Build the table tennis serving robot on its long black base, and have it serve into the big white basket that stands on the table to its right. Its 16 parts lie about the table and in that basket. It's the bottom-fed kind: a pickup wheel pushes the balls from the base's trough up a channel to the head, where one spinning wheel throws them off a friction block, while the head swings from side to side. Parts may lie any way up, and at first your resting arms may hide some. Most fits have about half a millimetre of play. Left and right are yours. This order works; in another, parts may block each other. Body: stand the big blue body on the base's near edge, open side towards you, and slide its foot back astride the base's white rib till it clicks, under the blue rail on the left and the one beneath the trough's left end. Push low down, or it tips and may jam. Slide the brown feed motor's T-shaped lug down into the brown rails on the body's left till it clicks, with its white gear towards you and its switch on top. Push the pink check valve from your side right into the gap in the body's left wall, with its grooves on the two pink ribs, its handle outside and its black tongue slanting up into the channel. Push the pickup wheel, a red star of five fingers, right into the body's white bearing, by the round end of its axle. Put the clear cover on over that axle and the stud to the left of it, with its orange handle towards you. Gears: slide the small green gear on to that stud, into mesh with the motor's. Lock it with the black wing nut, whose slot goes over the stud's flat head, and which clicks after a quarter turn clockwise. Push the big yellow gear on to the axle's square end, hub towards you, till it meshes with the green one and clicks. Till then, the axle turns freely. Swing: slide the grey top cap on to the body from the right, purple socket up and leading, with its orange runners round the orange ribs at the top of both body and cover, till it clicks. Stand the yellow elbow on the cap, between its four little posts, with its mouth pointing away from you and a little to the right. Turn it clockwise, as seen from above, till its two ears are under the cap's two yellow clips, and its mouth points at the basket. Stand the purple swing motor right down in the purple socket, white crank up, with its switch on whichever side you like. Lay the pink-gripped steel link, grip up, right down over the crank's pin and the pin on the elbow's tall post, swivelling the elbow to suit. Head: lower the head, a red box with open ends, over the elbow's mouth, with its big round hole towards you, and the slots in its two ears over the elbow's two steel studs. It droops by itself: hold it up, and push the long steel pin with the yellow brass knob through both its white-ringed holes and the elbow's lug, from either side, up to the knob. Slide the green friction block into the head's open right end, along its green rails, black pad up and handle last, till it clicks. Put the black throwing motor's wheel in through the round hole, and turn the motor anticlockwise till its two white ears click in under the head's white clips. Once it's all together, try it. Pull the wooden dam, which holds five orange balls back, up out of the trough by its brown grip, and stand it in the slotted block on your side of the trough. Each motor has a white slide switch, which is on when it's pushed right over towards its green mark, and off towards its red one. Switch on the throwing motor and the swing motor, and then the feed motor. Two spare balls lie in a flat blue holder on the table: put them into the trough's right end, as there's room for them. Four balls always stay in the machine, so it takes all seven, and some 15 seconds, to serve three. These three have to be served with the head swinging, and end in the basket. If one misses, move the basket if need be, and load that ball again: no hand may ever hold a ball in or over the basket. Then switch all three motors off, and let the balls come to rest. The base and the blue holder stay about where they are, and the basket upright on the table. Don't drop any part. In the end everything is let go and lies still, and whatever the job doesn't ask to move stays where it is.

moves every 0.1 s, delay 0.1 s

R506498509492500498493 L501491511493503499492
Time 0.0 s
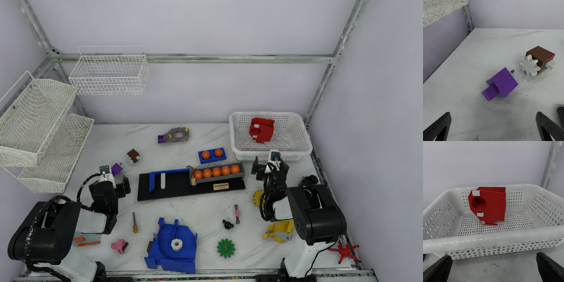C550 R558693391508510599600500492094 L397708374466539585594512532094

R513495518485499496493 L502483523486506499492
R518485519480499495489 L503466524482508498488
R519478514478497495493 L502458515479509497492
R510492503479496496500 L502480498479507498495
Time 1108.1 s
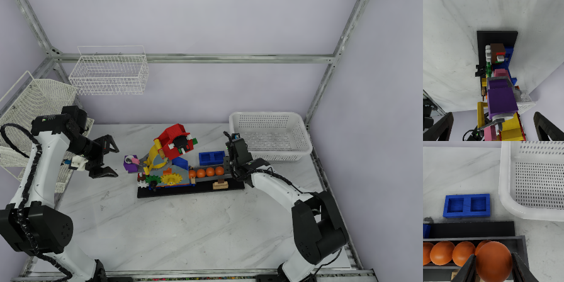C550 R520692386490571570599502512039 L419667362542589519483487598089

L502502496
L502502496
L501502497
L501502497
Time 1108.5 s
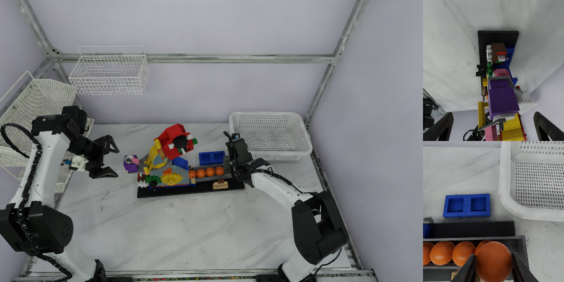C550 R520692386490571570599502512039 L419667362542589518483488598089

L500501498
L500501499
hold
hold
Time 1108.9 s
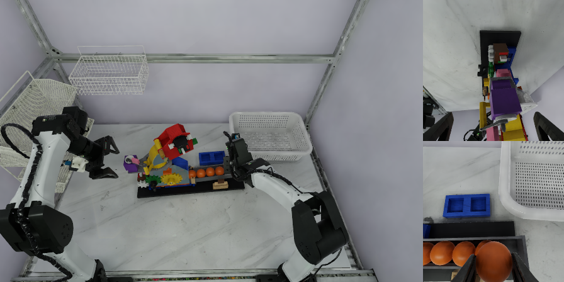C550 R520692386490571570599502512039 L419667361542589517483489598089

hold
hold
hold
hold
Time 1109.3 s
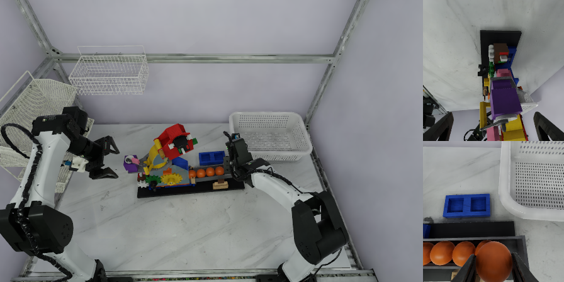C550 R520692386490571570599502512039 L419667361542589517483489598089

hold
hold
hold
hold
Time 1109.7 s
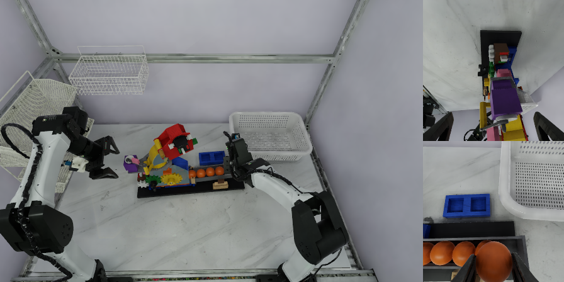C550 R520692386490571570599502512039 L419668361542589517483490598089

hold
hold
hold
hold
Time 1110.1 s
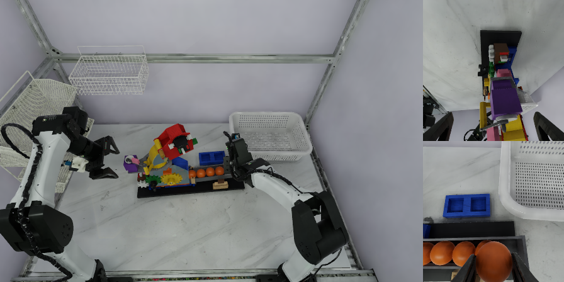C550 R520692386490571570599502512039 L419668361542589517483490598089

hold
hold
hold
hold
